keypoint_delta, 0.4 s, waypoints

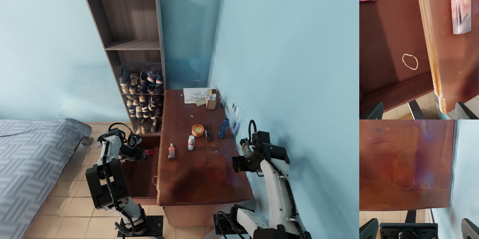R 306 639 298, 0 97 25, 100 0 2, 92. L -230 717 386, 41 90 14, 91 -38 -17, 80. Camera 839, 0 72 70, 100 0 0

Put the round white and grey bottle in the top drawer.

R500500500500501500500501500 L657435547453536522453485540
